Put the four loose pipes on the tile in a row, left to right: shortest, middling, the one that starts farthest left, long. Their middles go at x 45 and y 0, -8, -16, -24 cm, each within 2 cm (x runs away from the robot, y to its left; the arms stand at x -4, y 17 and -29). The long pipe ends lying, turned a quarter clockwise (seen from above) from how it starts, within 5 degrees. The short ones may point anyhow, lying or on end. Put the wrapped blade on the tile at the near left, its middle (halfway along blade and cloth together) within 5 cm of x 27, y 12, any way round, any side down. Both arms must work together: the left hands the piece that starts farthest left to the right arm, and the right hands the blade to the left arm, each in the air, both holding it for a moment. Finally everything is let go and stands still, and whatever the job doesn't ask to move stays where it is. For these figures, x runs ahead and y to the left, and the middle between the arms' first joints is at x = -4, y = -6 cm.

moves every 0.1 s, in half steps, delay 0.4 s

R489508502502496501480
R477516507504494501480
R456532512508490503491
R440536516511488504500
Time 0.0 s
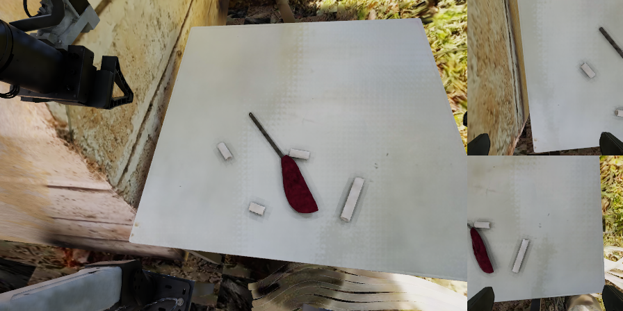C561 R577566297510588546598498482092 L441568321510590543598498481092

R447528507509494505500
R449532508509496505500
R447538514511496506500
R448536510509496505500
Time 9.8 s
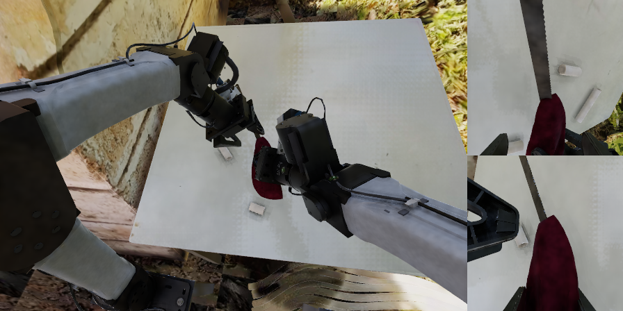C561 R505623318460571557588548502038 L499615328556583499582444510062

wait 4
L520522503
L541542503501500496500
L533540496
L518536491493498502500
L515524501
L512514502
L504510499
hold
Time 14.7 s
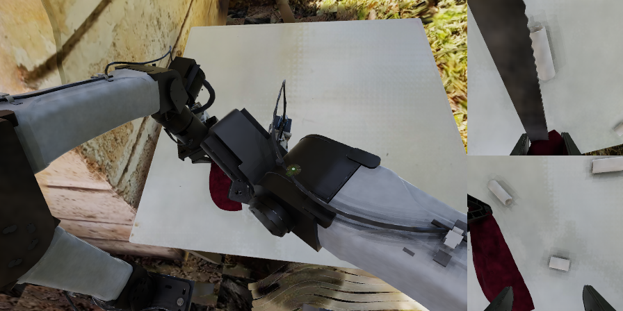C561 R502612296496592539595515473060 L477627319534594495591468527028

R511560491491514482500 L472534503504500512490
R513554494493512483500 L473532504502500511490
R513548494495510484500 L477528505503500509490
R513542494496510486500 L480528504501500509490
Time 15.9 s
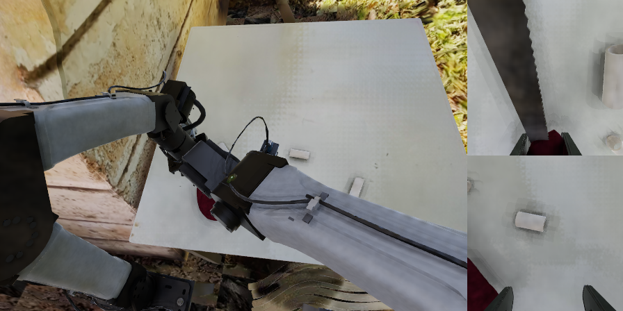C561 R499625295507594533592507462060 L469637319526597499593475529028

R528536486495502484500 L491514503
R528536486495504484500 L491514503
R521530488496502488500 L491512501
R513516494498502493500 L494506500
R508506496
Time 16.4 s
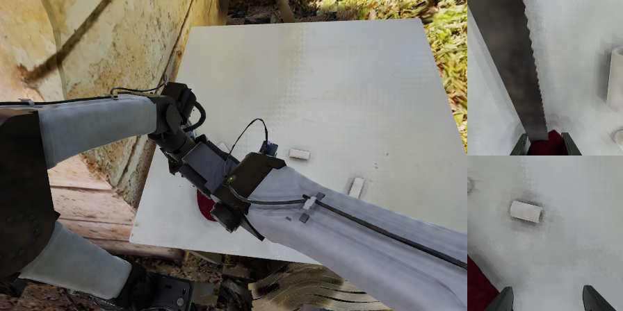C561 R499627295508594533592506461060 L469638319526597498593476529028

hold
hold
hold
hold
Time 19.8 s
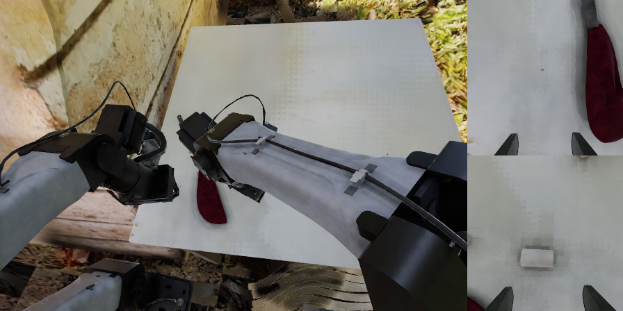C561 R498630309520594526582499443060 L450625299513598514599487502046

R502488520504506501500 L505490497
R502488520504504501500 L505490497
R502488518504504501500 L505490497
R502488518504504501500 L505492497
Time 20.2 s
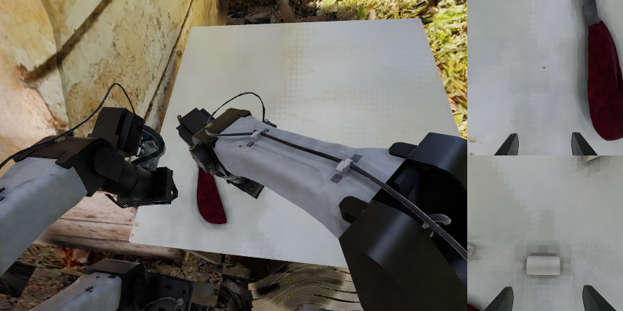C561 R498630311520594526581499441060 L450625299513598515599487500046

R501490515 L504494499
R499494508 L504496499
R501498504 L503498499
L504498501
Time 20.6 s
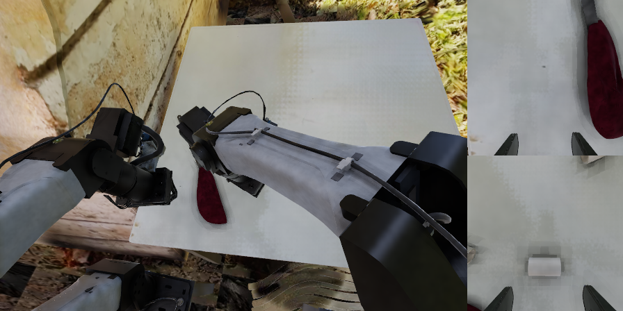C561 R498630312520594526580500440060 L450624298513598516599487500046

L504498501
hold
hold
R502530501500502500500
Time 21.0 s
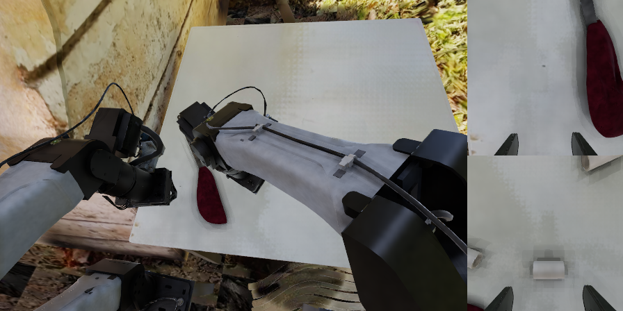C561 R498629313520594527579500439060 L450624298513598516599487500046

R504560501
R508560496498504499500
R516558484494502494500
R513550486495502496500
R510536489
R511528485
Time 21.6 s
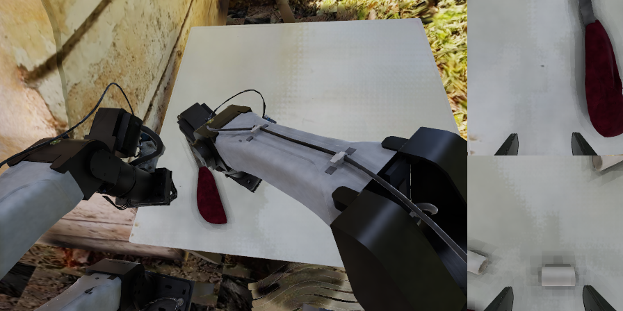C561 R498634315520594528579502438060 L450624298513598516599486500046

R511520487
R511516487
R511518487
R511516487
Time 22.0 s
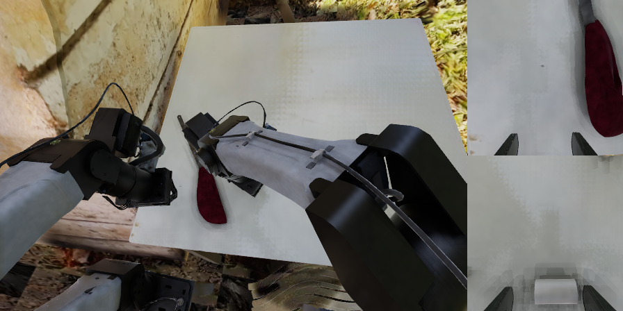C561 R498638315520594527578501438060 L450624298514598516599486500046

R508512490498500499460
R502506494500500500460
R501502498500500500462
R501500498500500500468
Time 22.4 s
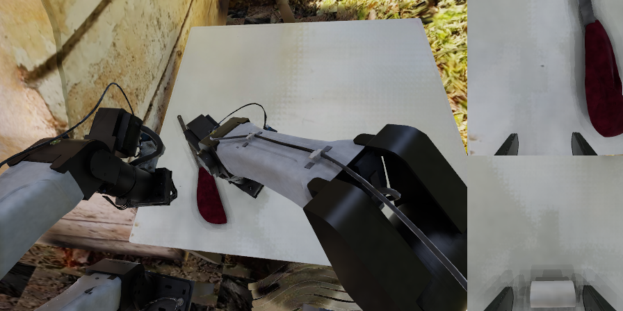C561 R499639314521594526578500438060 L450624298514598516599486500046

R501500498500500500468
R501500498500500500468
R501470498
R501440496
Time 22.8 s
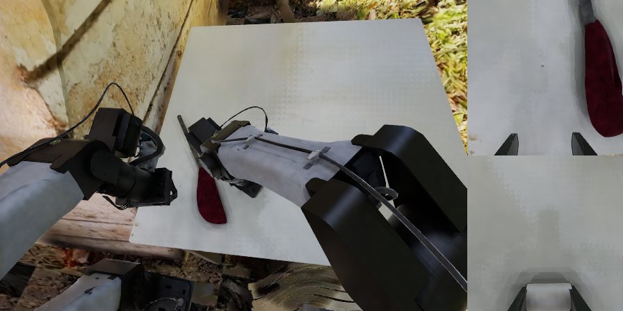C561 R499640313521594526578500438033 L450624298514598516599486500046

R497410501
R485382518508498507490
R476378557519488513490
R479394582521480511490
R489424595517472506490
R496444598515468501490
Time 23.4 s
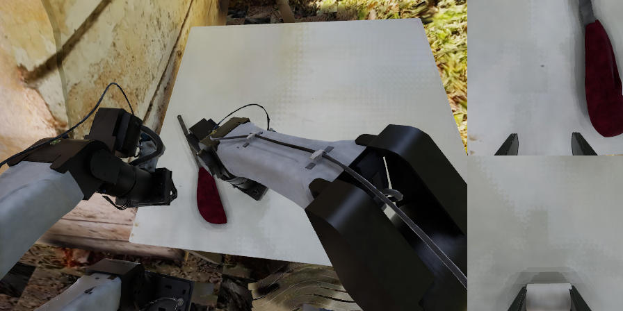C561 R502635310527594520578491438033 L450624298514598516599486500046

R498462588512470496490
R495482589509468492490
R494488593509468492490
R493486590510470495490
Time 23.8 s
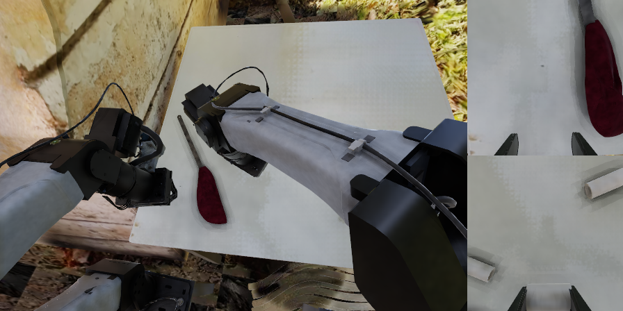C561 R501623323520593531582501443033 L450624298514598516599486500046

R497486592510470495490
R493488595510468495490
R493492590510468495490
R492506586508468494490
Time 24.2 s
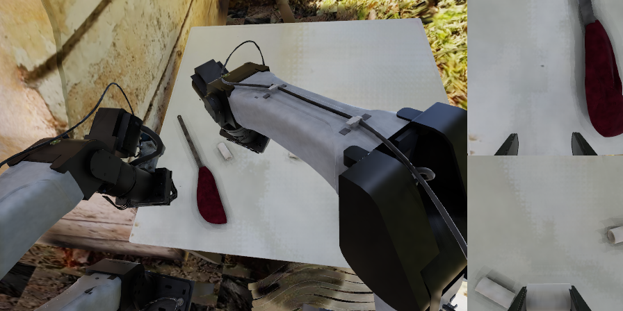C561 R502624336518592536588501453033 L450624298514598516599486500046

R491518583508468496490
R488524580507470498490
R488516559503476497490
R487516546504478499490
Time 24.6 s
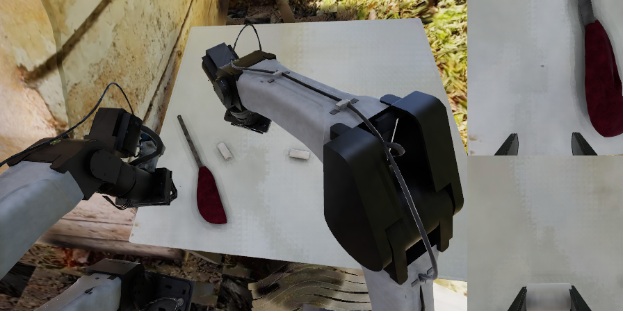C561 R503625349516589542593501463033 L450624298514598516599486500046

R482512540506478502490
R482516534506480502490
R487522525502482501490
R489522520500486500490
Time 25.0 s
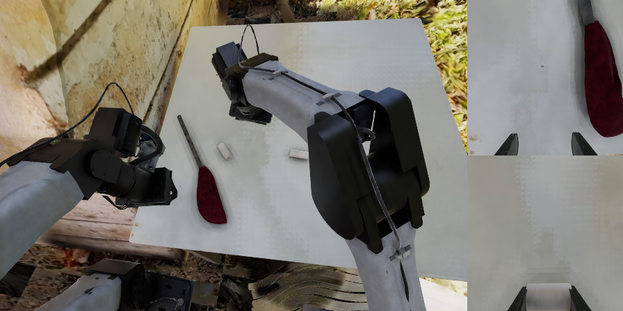C561 R504632359514588545596499472033 L450624298514598516599486500046

R491522514500486500490
R491520514500488500490
R491520508498490499490
R493526502496492499490
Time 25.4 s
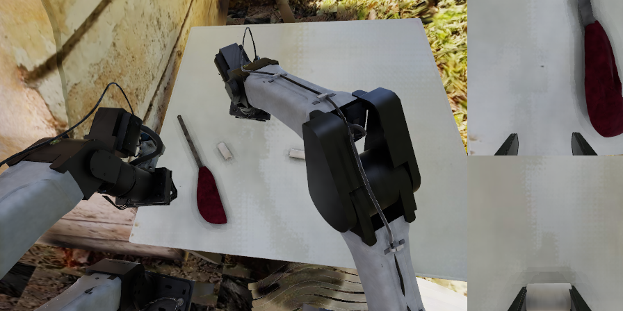C561 R503634363511587549597500478033 L450624298514598516599486500046

R493528502496492501490
R493522502497492501490
R494518500497494501490
R494514500496494501490
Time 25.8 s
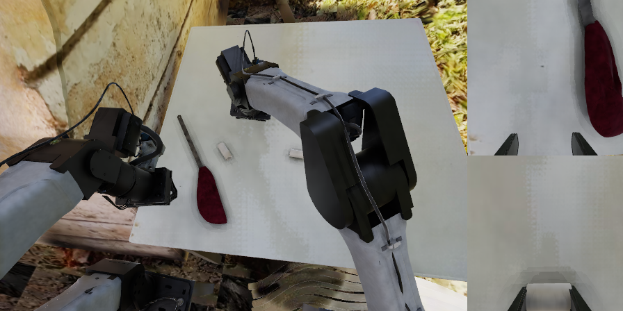C561 R503636365510586550598500480033 L450624298514598516599486500046

R492510499496494501490
R491508501497494501490
R491506501497494501490
R493504502
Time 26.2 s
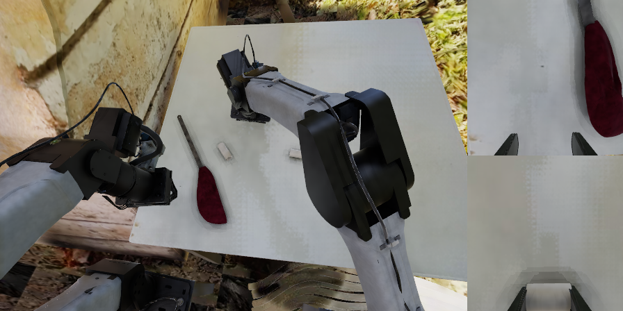C561 R503638365510586550598500480033 L450624298514598516599486500046

R494500504
R494496504
R496492505
R496492505
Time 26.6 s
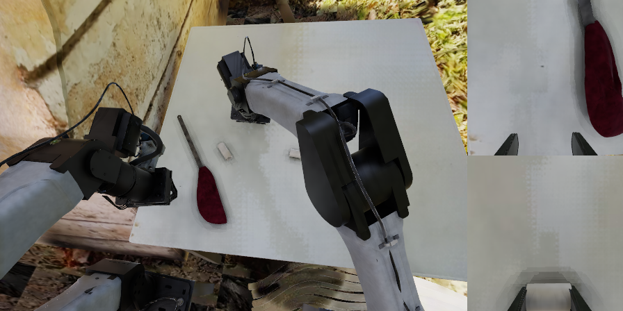C561 R502639364509587549598500482033 L450624298514598516599486500046

R499494504
R499494504
R499496502
R499496502
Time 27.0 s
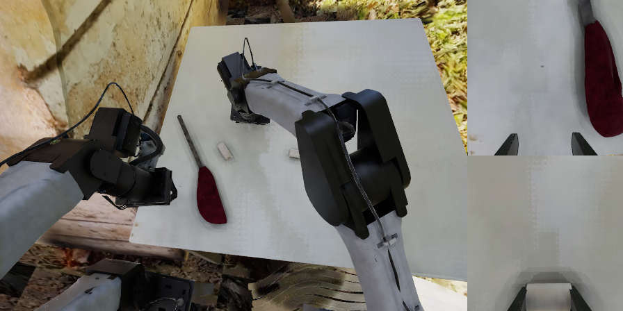C561 R502640364508587548599500483033 L450624298514598516599486500046

hold
hold
hold
R502500501500500500522
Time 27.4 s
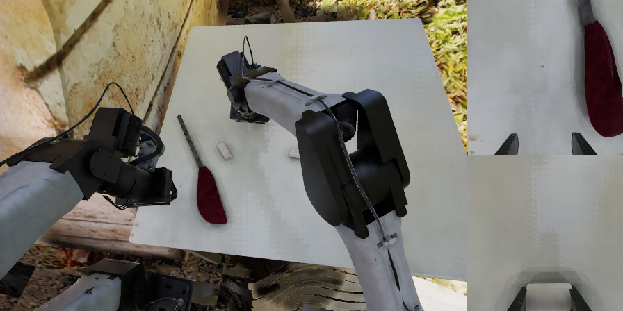C561 R502639365508587549599500483033 L450624298514598516599486500046

R502500501500500500522
R500500500500500500519
hold
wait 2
R500470500
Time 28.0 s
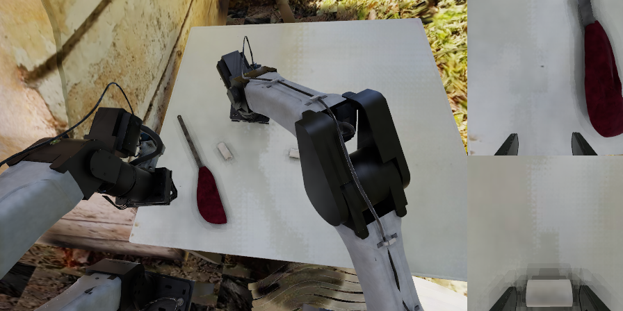C561 R502639365508587549599500483054 L450624298514598516599486500046

R501444498
R499418502
R499402504505502504500
R516404484500506506500
R532410468496508511500
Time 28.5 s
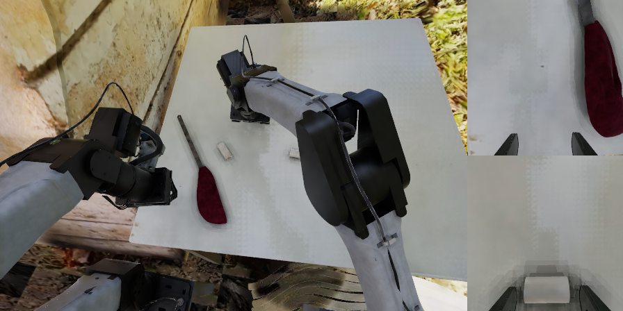C561 R502638364509588546599498483054 L450624298514598516599486500046

R528426474498508512500
R534436463499510515500 L504498506502508501530
R541456442494512513500 L511494512504516501530
R545468429488512511500 L514492515504520501514
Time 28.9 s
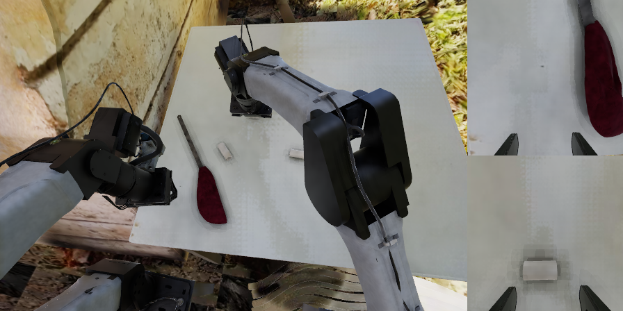C561 R505630360511591540598496483054 L450624298514598516599486500046

R550470428487512513500 L527490526506530500500
R550470426487512513500 L537490536508536501500
R548472427487512513500 L542490539508538501500
R548474426487512513500 L543490540508540501500
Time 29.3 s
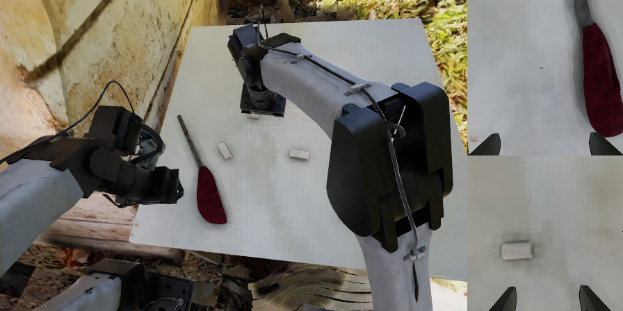C561 R512625354509593535597499478054 L450623300514598517599487496076

R549480424487512513500 L545492541508540501500
R547482423488512511500 L545494541508540501500
R547486423488512511500 L546498539508540501500
R547488423488510511500 L546502539511542499500
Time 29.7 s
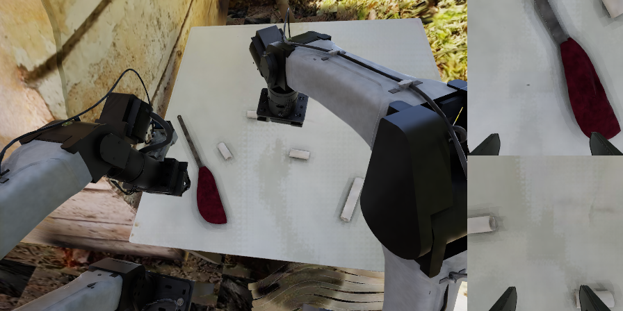C561 R521624344508596526596500472054 L455621306516597517597488480076

R546492425487510513500 L545504536509540499500
R547494423486510510500 L547506537508540501500
R548498421486508510500 L548508539508542501500
R545500422486506510500 L547510537508542501500
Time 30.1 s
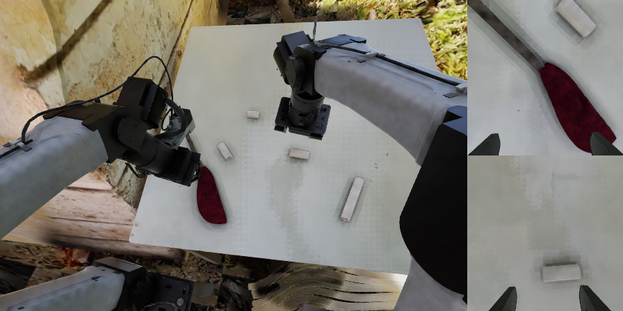C561 R530624333506598517594500466054 L461621313518596519592490462076

R545502422486506510500 L547514537508542501500
R545504422486506510500 L549516536508542501500
R543506422486504510500 L549518536508542501500
R540508425488504511500 L546520532506540500500
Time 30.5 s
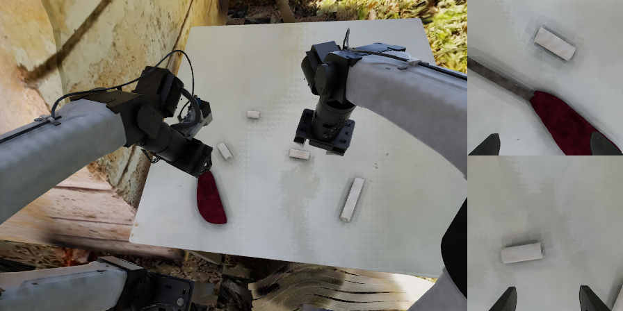C561 R539625322503600507591500459054 L467622320521596519584492446076

R533508433490502509500 L541520529506538500500
R526506441491502508500 L537518523506534500500
R519504449493500508500 L534514518507530498500
R515502455494500506500 L531512515505524497500
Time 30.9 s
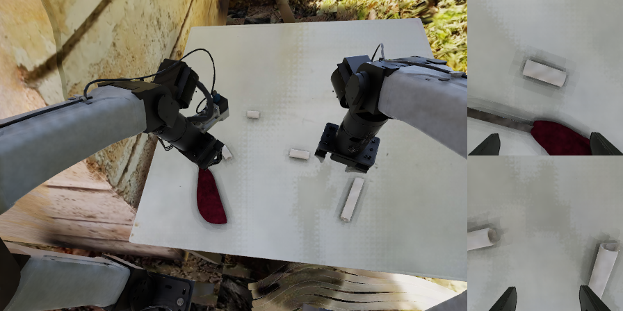C561 R548628312499600499589500454054 L474625327524595518573495431076

R508498463496500505500 L527510509503520499500
R505498468496500505500 L523510508503518499500
R504498470498500506500 L523510508503520499500
R505498468496500505500 L521510507503520499500
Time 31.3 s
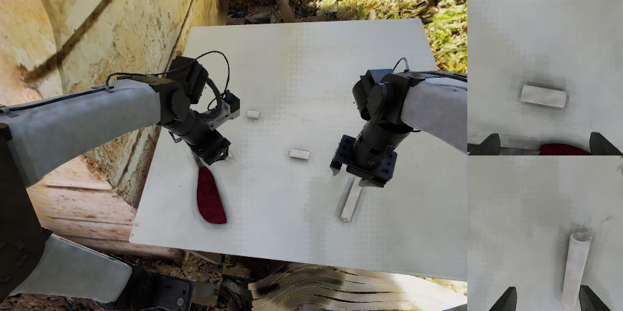C561 R553630305497600493587500451054 L477627331526595518563498423076

R505498468496502505500 L521512505503520499500
R504498470496502505500 L521512505503520497500
R504500470494502504500 L523510506503520497500
R501498473 L520508503503516499500
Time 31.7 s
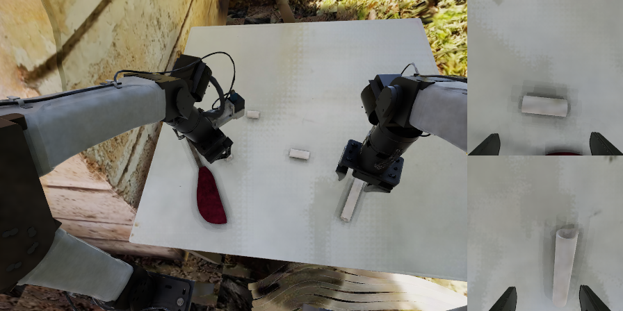C561 R555631303495599490587499450054 L478628333526595517558499419076

R497498478 L519506500501512498500
R494498479 L515506499501510498500
R494498481 L515506499501508498500
R494498481 L514506496499506497500
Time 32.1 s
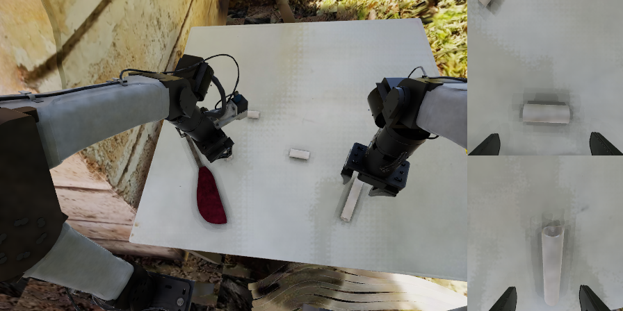C561 R557631301495599488586499449054 L480629334527595517553500415076

R494496485 L514506496499506497500
R496494492 L511506498
R499496497 L508502501
L504500499
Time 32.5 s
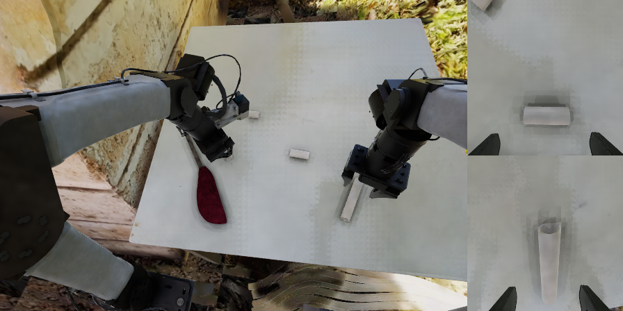C561 R557631299494599487586498449054 L480629334528595517552500414076

hold
hold
hold
hold
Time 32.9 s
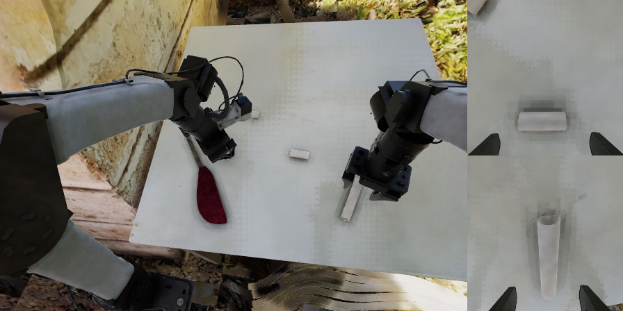C561 R556631299493599488586500450054 L481629333529594516550499413076

R499528496 L495528503
R497556491 L491558503
R497560491 L486572491
R496552492 L479576474488500504500
R497536497 L480550477490498505500
R497526497 L483530482492498504500
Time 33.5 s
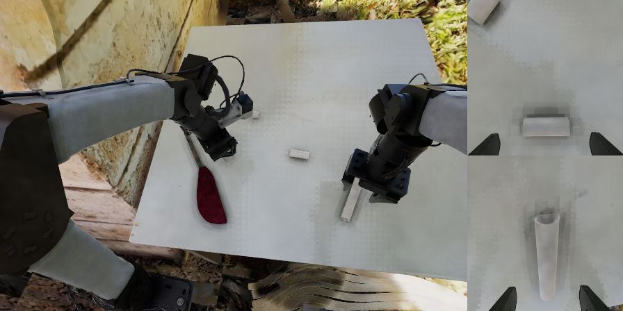C561 R556634298493599488586500449054 L483630337531593521549503413076

R498520499 L482520483493498502500
R497518501 L482520483492498504500
R497518501 L483520482492498504500
R497518501 L483520482492496504500
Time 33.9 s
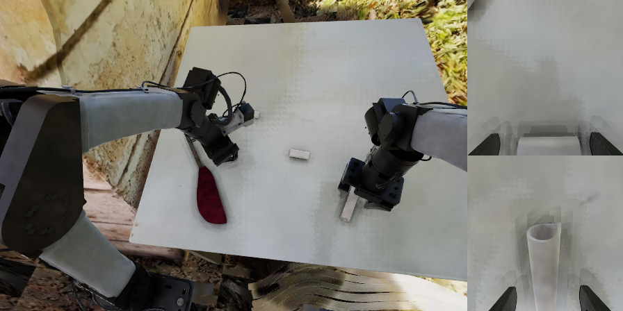C561 R556638296493599489586500449054 L483637336531593519548502412076

R497514501497500501460 L486518485495498503460
R497506501499500502460 L491512490497498501460
R497502501500500500467 L492504497497498501460
R498502499500500500483 L492504497497498501460
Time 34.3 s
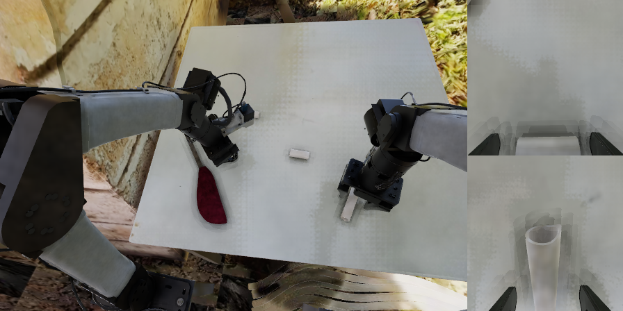C561 R556640296493599488586500449054 L482638335530594517548501412076

R500502500500502500484 L494504498499498502460
R500502500500502500484 L494504498499498502460
R501474498 L494474498
R501448498 L495444496
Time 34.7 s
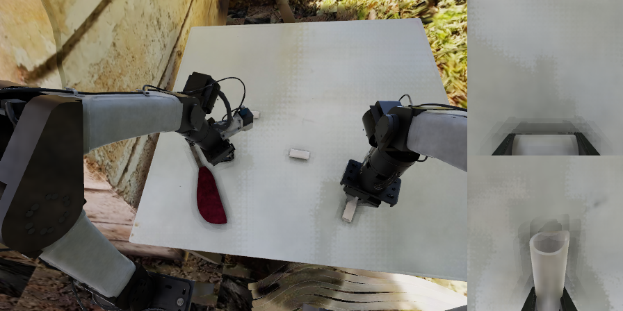C561 R556640297493599487586500449017 L482639334530594516548500412049

R501422504 L497414501
R502400526511504499490 L506388519512500496490
R504404550518518498490 L521386537524504479490
R505422561518534498490 L531400540531506464490
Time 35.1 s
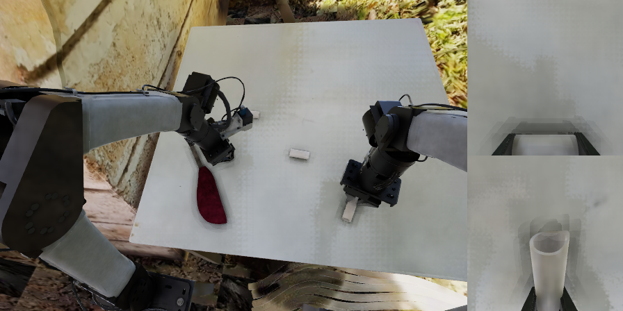C561 R556639294493598483586498450017 L481639331528595512548497413049

R506444570514548496490 L540426531530512455490
R507458574509554499490 L547446516527516450490
R510472577506560500490 L548462501521520450490
R509478573503562499490 L549464498521520450490
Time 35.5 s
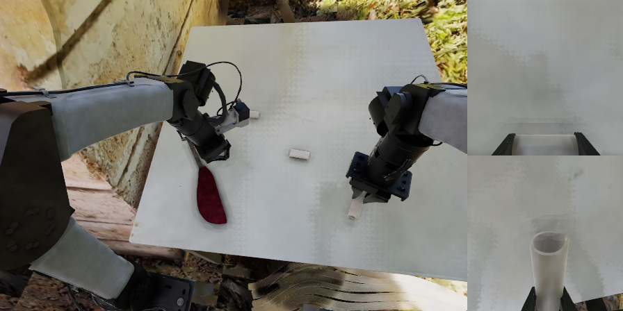C561 R556629297492598484583498445017 L480629333532594514549496413049

R509476573503562499490 L551458500522520448490
R509476575504562499490 L551456498522522448490
R510478575504562499490 L552454496522522446490
R511480573502564501490 L551460494520522448490
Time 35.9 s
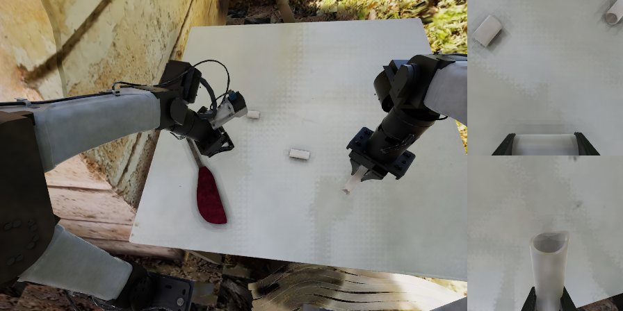C561 R556625308489599489566499425017 L485628336553582523544497410049

R511482573502564501490 L548468489513522448490
R511484573503564499490 L544478488508522450490
R511486573503562499490 L537486483503520454490
R511486573503562499490 L531488483501518458490
